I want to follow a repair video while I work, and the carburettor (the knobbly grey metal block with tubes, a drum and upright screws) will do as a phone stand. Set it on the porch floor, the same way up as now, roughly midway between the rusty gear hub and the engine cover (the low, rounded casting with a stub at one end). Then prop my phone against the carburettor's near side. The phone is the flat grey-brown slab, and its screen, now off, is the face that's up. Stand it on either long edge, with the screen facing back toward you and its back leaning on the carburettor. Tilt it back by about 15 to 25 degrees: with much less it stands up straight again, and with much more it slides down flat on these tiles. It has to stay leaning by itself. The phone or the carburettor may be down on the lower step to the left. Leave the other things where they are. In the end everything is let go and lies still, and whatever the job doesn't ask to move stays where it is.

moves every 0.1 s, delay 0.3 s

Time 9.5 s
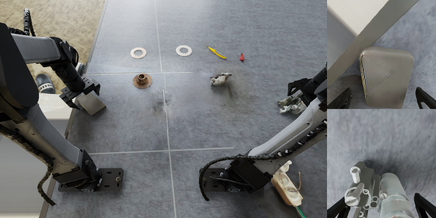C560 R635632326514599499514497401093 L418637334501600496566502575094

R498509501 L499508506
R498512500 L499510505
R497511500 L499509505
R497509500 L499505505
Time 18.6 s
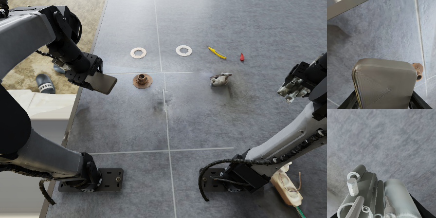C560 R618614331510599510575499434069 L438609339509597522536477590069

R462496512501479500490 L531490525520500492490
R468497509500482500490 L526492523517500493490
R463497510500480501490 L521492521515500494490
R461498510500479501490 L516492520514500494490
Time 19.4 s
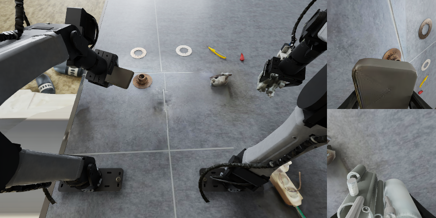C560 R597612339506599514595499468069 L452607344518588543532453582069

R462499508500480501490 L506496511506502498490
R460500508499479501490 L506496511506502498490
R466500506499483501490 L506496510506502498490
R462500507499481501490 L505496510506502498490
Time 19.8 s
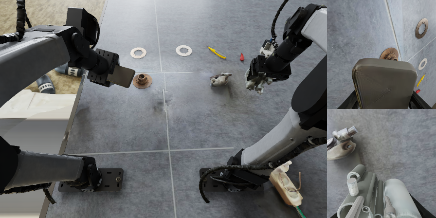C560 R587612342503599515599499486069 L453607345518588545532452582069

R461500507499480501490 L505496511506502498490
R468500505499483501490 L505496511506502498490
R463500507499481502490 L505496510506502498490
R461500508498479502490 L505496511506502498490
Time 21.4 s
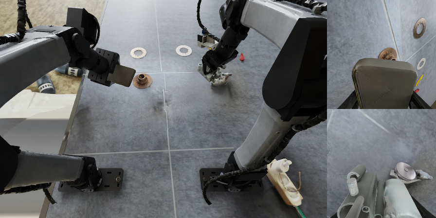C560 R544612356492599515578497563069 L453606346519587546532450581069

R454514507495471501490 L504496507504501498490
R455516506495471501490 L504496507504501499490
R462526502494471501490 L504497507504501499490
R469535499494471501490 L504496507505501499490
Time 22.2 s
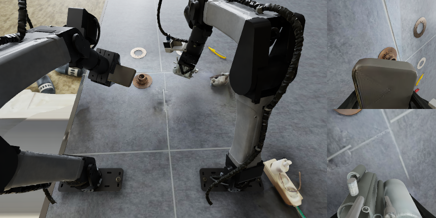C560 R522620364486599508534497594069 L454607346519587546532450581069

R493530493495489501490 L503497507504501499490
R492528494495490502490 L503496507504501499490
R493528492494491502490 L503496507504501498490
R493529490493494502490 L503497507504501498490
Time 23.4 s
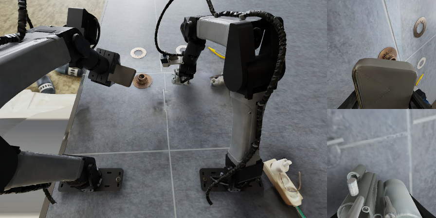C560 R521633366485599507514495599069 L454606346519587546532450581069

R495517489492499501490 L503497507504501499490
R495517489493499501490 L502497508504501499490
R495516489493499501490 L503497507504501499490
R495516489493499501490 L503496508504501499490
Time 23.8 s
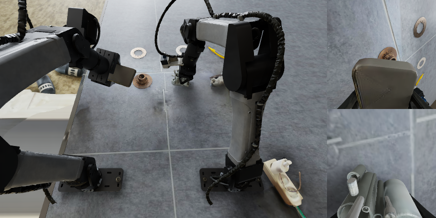C560 R521634366485599507513495599069 L454606346519587546532450581069

R495516488492499501490 L502496508504501499490
R495516488492499501490 L502496508504501499490
R495516488492499501490 L502496508504501499490
R495516488492499501490 L503496507504501499490
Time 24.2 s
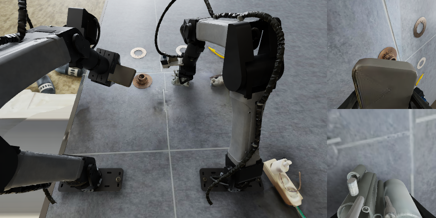C560 R521634366485599507513495599069 L454606346519587546532450581069

R495516488492499501490 L503496507504501499490
R495514489493499501490 L502497507504501499490
R496508492496499501490 L502497507504501499490
R496506493496499501490 L502497507504501499490
R497506493497499501490 L503497506504501499490
R497506493497499501490 L503497506504501499490
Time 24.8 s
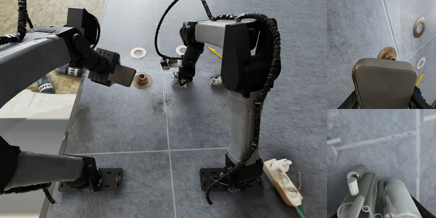C560 R521636365485599504513498599069 L454606346519587546532450580069

R497506494497499500490 L502498505503501499490
R497506494497499500490 L502499504
R497506494497499500490 L502499503
R497506494497499500490 L502499503
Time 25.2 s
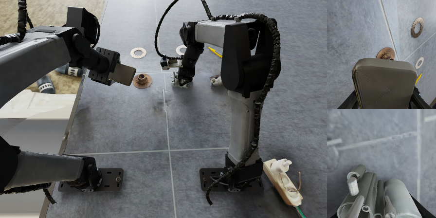C560 R521636365484599504513498599069 L454606347519586548532448580069

R497506494497499500490 L502499503
R498506494497499500490 L502499503
R499506495 L501499503
R500505496 L501500502
R500505497498500500525
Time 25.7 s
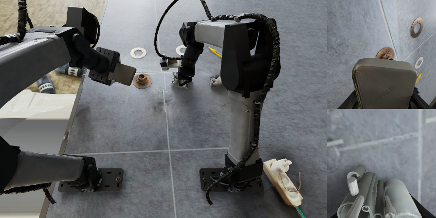C560 R520636364484599503512499599069 L454606347520586548532448579069

R500505497498500500525
R500505497498500500522
R503505498
R504506498
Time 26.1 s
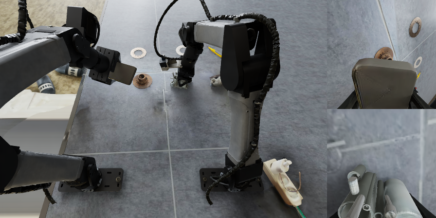C560 R519636364483599503512499599092 L454605347520585549532447579069

R504505498
R505494499
R505484499
R504470499 L504498501502500499490
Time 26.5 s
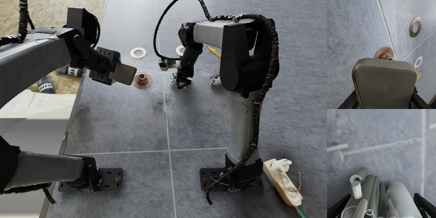C560 R519637364483598502512500599092 L454606347520585549532447579069

R504459499 L507498502504500498490
R505458497 L508497503505500498490
R506454493498501500500 L512496505508500496490
R507452489498502501500 L515494508510499495490
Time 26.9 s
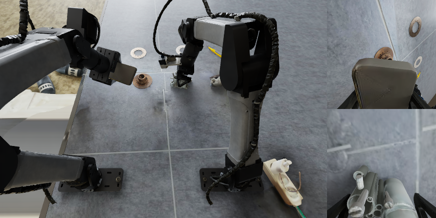C560 R518631365482598502512500599092 L455606347521584550532446578069

R507448488497503502500 L518493509512499494490
R508459489498503501500 L514492510510499495490
R509462484497507506500 L518489513514499493490
R510467477494511511500 L523487516518498491490
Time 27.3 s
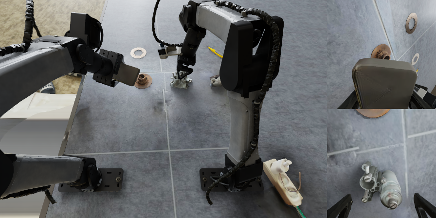C560 R517619365481598501512501599092 L459607347524580555532440573069

R511464473493515516500 L530486517522499490490
R510460473494517519500 L533482520525499489490
R507459473494517520460 L536477522527498488490
R503459473494517521460 L539473522529497487490
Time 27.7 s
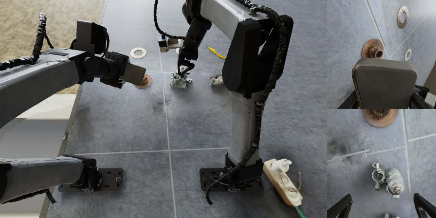C560 R518612361472596497517508598092 L466607348531572563530430565069

R502463475494516520476 L542471518527496488490
R502467476495514518500 L541472514523495489490
R502470480496513515500 L536475512519494490490
R502476486497509511500 L522482512514493492490
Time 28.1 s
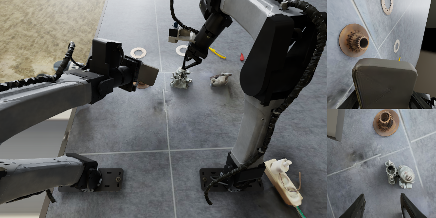C560 R520602353453588498530518594052 L479606349539554574525416548069

R502479489498508510500 L515486510511493493490
R503482489498508508500 L513489508509493494490
R504482487498508507500 L513491506507494495490
R504481489500507506500 L514493504506496496490
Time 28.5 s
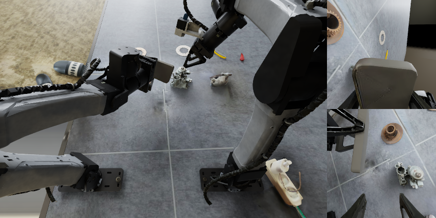C560 R519596349442582499535526590051 L491602349542541581520409536069

R504482491501506506500 L510494505505495496490
R504485493501505505500 L506494506504495497490
R504488494500505504500 L506495506504495497490
R504488494501505504500 L506495506504496497490
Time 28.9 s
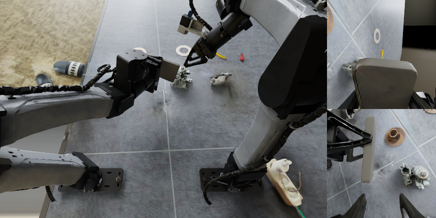C560 R520593346437578500538531587051 L495601349542537583518407532069

R505488493501505503500 L508495505504496496490
R505487494501505503500 L508495505504496496490
R505487496502504502500 L505495505503496496490
R504490497502503502500 L502495506503496497490
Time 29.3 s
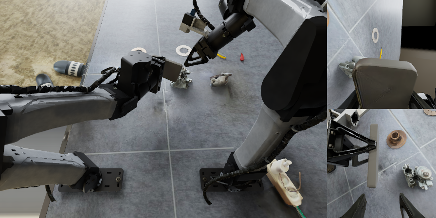C560 R519592345435576500539534586051 L497601348542535584518406530069

R505492497502503501500 L500496507502496497490
R505492497502503501500 L500496507502497497490
R505492497502503500500 L500497506502497497490
R505492497502503500500 L501497506502497497490
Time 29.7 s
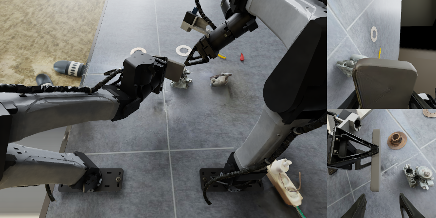C560 R519591345433574501539535585051 L498600348542534584517406529069

R505492497502502500500 L501497506502497497490
R505492497502502500500 L500498506502497498490
R505492497502502500500 L500498506501497498490
R505492497502502500500 L500498506501497498490
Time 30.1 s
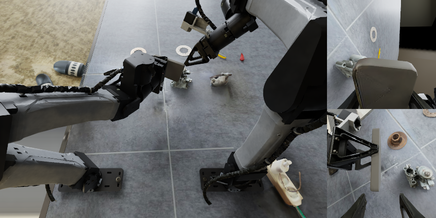C560 R519591345433574501540535585051 L498600348542533585516406529069

R505492497502502500500 L500498506501497498490
R505492497502502500500 L500498506501497498490
R505492497502502500500 L500498506501497498490
R505492497502502500500 L501497505502498498490
R504492497 L501495504502498498490
R503495497 L501493503502499498490
R501499498 L501493503
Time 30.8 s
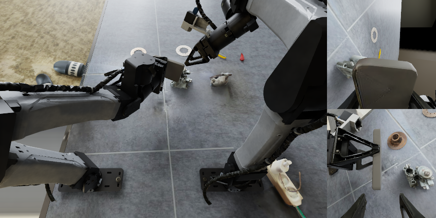C560 R520590345433574502540534585051 L498601349540534585516406530069

R501502498 L502494502
R501503498 L502494502
R501503498 L502494502
R501502499 L502494502
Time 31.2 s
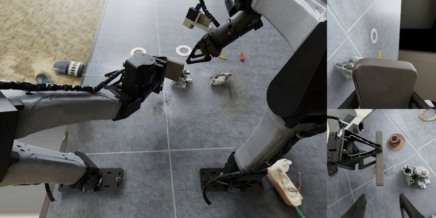C560 R521589344433574504541532586051 L498601349540533585515406530069

L502494502
L502494502
L502494502
L502495502
L501497501
hold
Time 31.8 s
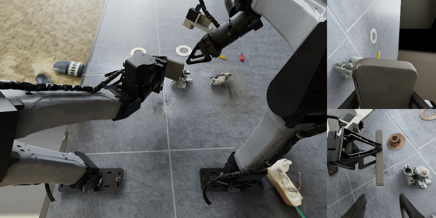C560 R521589344433574503541533585051 L498600349540533586514405529069

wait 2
R494505499
R487509499
R482513499
R478512501
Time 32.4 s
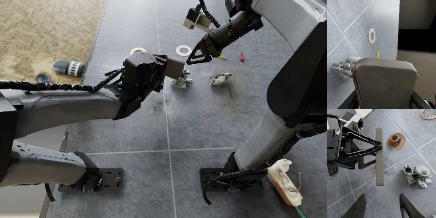C560 R521589344433574503541533585051 L498599350540532586514405529069

R478512503504500500500
R481512506504501500500
R484511507505501500500
R486510508505501500500
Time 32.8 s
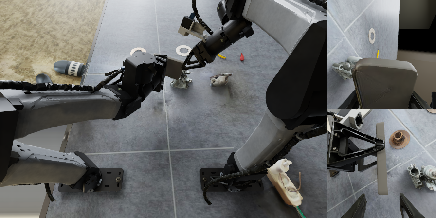C560 R516595342433574500541537583051 L498599350540532586514405529069

R490505507505500499500
R494500507505500499500
R497498506504500499460
R498498505504500499460
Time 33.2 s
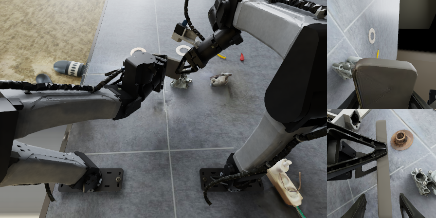C560 R512599342433574500542538583051 L499599350540532586514405529069

R498498504504500499468
R497498503503500499485
R497498501501500500486
R497498501501501500486
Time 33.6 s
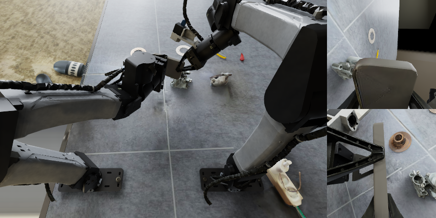C560 R512599343433574502542535584015 L499599350540532586514405529069

R497498501
R497498501
R497498501 L500501500500500500526
R497498501 L500501500500500500526
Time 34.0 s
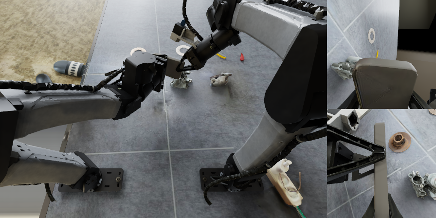C560 R512599343433574503541534585015 L499599350540532586514405529069

R497498501 L500501500500500500522
R497497502 L499507498
R497497502503498500490 L498510497497500502500
R498497502503498500490 L498510497497500502500
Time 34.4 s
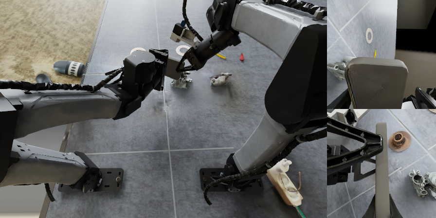C560 R512599343434575503543536583014 L499597351541529587512404526093

R499497502502498500490 L492507492497501502500
R499497502 L485504487497501502500
R499497502 L473504488497501502500
R500497502 L465503490497501502500
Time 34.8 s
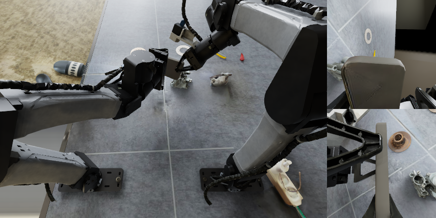C560 R511599343433575503543536583014 L499597351540529587512404526093

R501498502 L458506502497500503500
R502498502 L457509509497501504500
R502498502 L462517509495503505500
R505501502502497500490 L467521510494505505500
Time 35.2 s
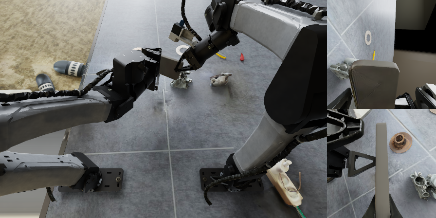C560 R510599343433574502543536583014 L490593350540526588509403525093

R507505502502495500490 L470520512494506504500
R510508502502494500490 L471519515494506504500
R514514502502490500490 L473516520494506503500
R519520503501488500490 L476511523495507503500
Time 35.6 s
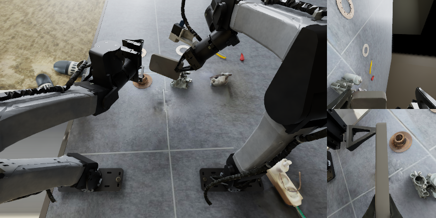C560 R511599342433575502542535584014 L476593357536526590509403524093

R521525503500486501490 L477510524496507502500
R523530505500483501490 L476512523495506502500
R524532506501481502490 L476514522494506502500
R519525504501483502490 L483513515495506501500
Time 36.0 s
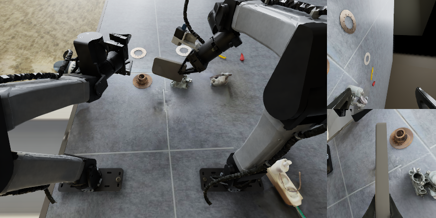C560 R515604343434575498536534587014 L465592367536527589510404525093

R518526505500484502490 L488514510494506501500
R516524506500485502490 L493517504494505501500
R515523507500487502490 L495517503493504501500
R515524505498489501490 L496517499493503501500
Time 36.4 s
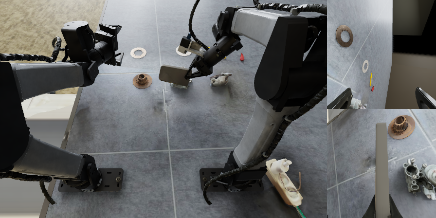C560 R522612346435575489523533591014 L457592375538526589511403524093

R514521502497491501490 L498517497493503501500
R512517502497492501490 L499518495493502501500
R510515500496493501490 L499518495493502501500
R509513498496494501490 L499518495493502500500
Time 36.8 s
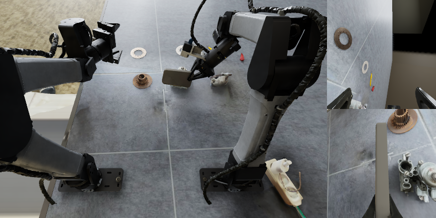C560 R525619350436575485514531594014 L456591377539526588512403523093

R508511496495495501490 L499518495493502500500
R508511496495496501490 L499518496493502500500
R509512496494496501490 L499518496493501501500
R509513497494496501490 L498518496493501501500
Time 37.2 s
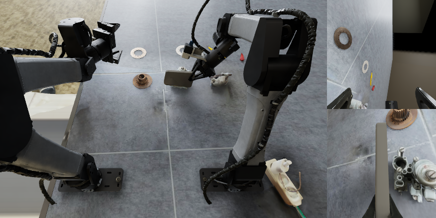C560 R527621352436575483509529595014 L456591377540526588512403523093

R508513496494496500490 L498517496493501501500
R507510494494497500490 L498517496494501501500
R506507492494498501490 L498517496494501500500
R505505492494498501490 L498517496494501500500
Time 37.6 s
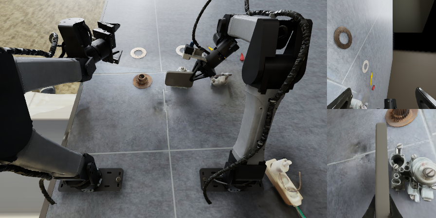C560 R528624353437575482507529596014 L457591377540526588512404523093

R505505492494498501490 L498517496494501500500
R505505492493498501490 L498517496494501500500
R505505492493499501490 L498517496494501500500
R505506493493499501490 L499516496494501501500
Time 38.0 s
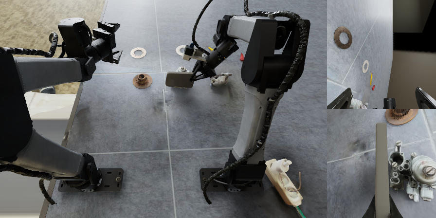C560 R528624353437576482506528596014 L457591377540526588512404523093

R505506492493499501490 L500514495495501501500
R505507492493499501490 L501510496496501501500
R505506492493499501490 L501508497497501500500
R505506492493499501490 L500507497
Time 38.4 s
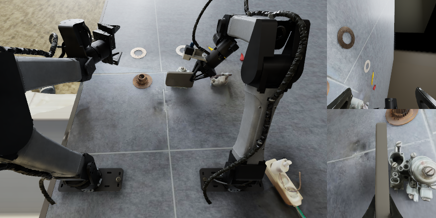C560 R528624353437576481506528596014 L456594377540529587512404526093

R504506492493499501490 L500506497
R505506492493499501490 L500506497
R505506492494499501490 L500506497
R505506492494499501490 L500506497
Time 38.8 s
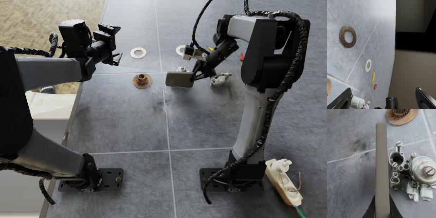C560 R528624353437576481506528596014 L456594377541529586512404527093

R505507492494499501490 L500506497
R505506492494499501490 L500506498
R504507492493499501490 L500506498
R504506492494499501490 L500505498
R505506492494499501490 L500505498
R505506492494499501490 L500505498
R504507492494499501490 L500505498
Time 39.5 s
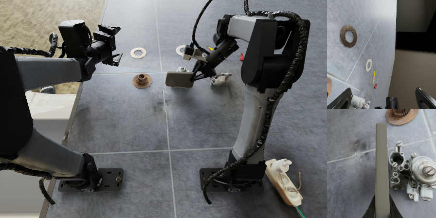C560 R528624353437576481506528596014 L456595376541530586512405528093

R504506492494499501490 L500504498
R505507492493499501490 L500504498
R505506492494499501490 L500502499
R505506492494499501490
R505506492494499501490
R504506492493499501490
R504510493494499502490
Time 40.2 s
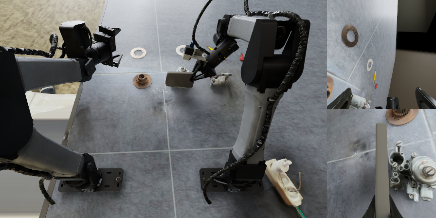C560 R528624353437576481506528596014 L456595376541531586512405528093

R503513495494499502490
R501514497495500503490
R500515498496500503490
R500515498496500503490
R500514498497500503490
